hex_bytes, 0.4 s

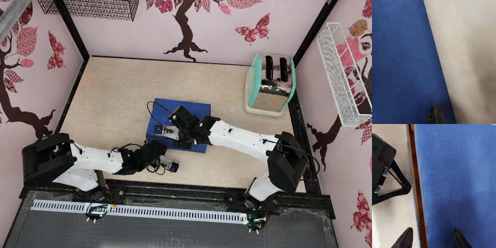R -23 792 396, -37 86 34, 13 -32 94, 44. L -77 877 383, 44 65 62, -38 76 -52, 0. Camera 915, 2 87 50, 100 -2 0

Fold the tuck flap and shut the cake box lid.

7E07DD8588037E97F4834800800800800800800FFF
